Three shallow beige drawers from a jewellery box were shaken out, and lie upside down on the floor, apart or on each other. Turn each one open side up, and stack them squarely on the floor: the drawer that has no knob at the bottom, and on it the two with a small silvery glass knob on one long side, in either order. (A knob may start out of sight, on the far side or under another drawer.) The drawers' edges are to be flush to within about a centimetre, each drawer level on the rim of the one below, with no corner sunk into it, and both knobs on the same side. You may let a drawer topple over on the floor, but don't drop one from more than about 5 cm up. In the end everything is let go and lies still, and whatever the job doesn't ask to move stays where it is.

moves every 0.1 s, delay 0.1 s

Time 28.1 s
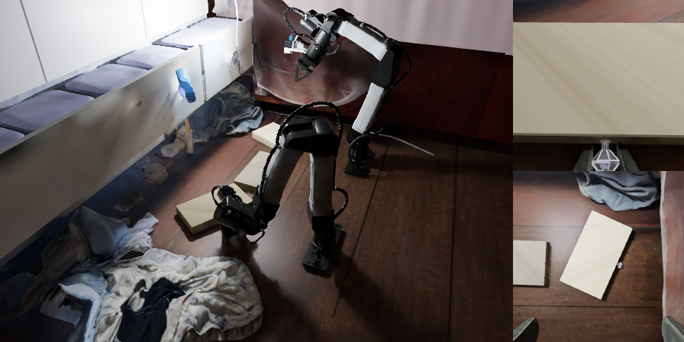C534 R541640612457589519537498593094 L476710486456555571583495556019

L516467505496496486490
L520472507496495482490
L525474507495493480490
L529471508494492479490
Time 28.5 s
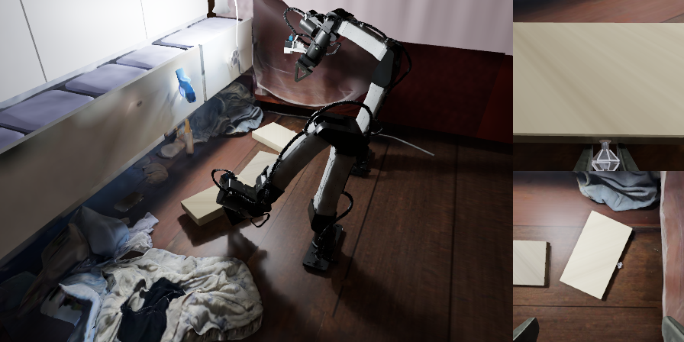C534 R541640612457589519537498593094 L482701489462565566580487559019

L530468508494492479490
L534466509493491478490
L538466510493489477490
L544464512492488476490
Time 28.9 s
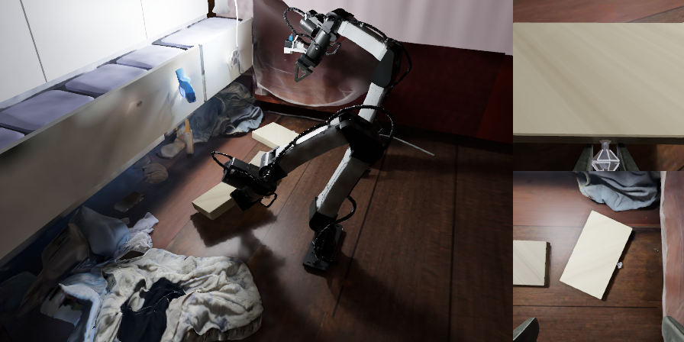C534 R541640612457589519537498593094 L491693494472576559573476565019

L547463513492487476490
L548462514492487476490
L548463514492486476490
L546466513493486478490
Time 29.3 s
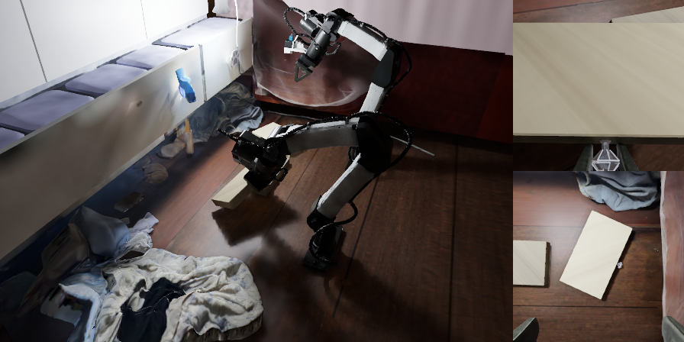C534 R541640612457589519537498593094 L503684500485584552564468570019

L543469511493486479490
L535474507494487483490
L533474508495488484490
L534475511496488483490
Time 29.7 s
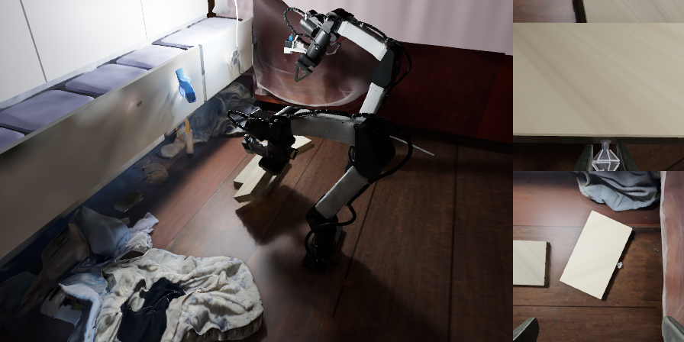C534 R541640612457589519537498593094 L515677507499589546551461577019

L533476513497490484490
L534476514496490483490
L535476515496490481490
L532477514497491483490
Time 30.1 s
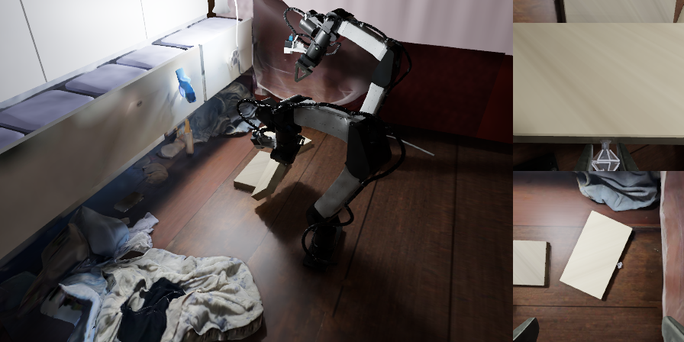C534 R541640612457589519537498593094 L527672513512590541538457582019

L534477515497491481490
L538477516497491479490
L532479514498493482490
L534479515498493480490
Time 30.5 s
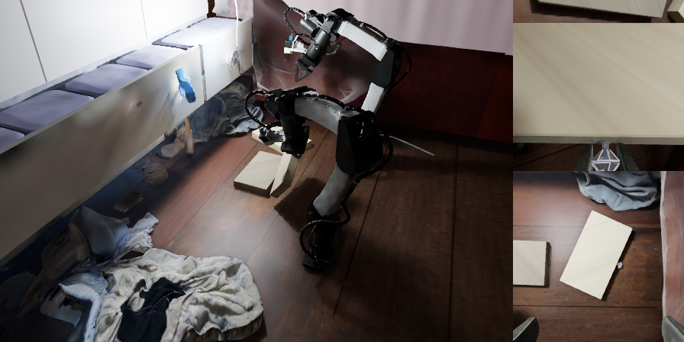C534 R541640612457589519537498593094 L535669518522589539527456586019

L535478517497492478490
L539477520497492476490
L540477521497492474490
L536479517497492473490
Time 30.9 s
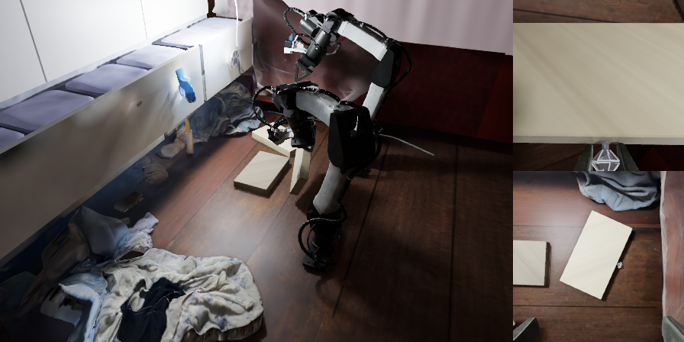C534 R541640612457589519537498593094 L546666525539585536511457590019

L533481515496492472490
L524484510496492472490
L518486506496493472490
L511490504497493472490
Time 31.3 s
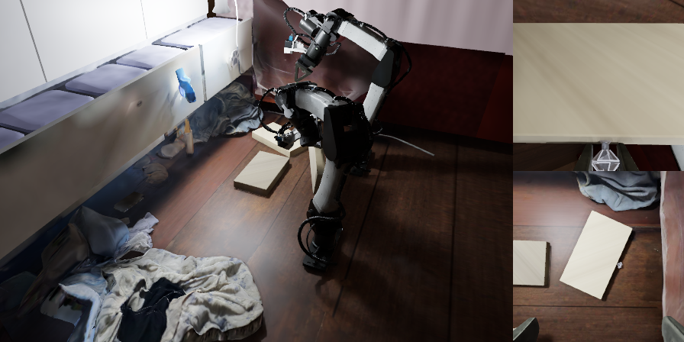C534 R541640612457589519537498593094 L553665528554577534496463593019

L507495502497492471490
L504501501496492471490
L504502503497492471490
L504503504498492471490
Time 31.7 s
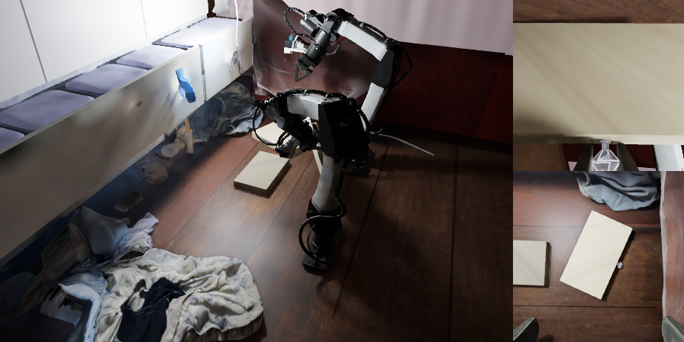C534 R541640612457589519537498593094 L554668529568565535480471594019

L504504504498492471490
L503506503498492471490
L502507504499492471490
L501509503500492474490
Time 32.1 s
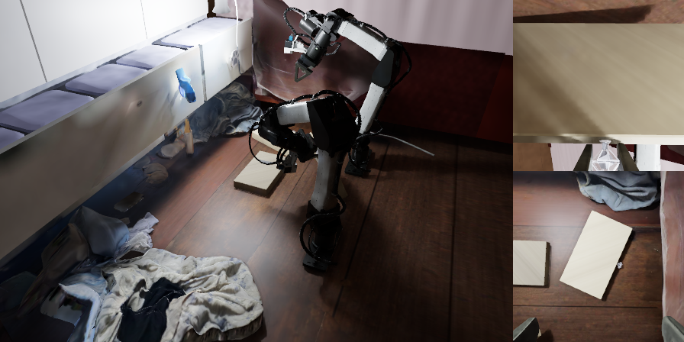C534 R541640612457589519537498593094 L554675529579550536467485593019

L501508504502493477490
L500505504503493481490
L499497504504495486490
L499495502503496489490
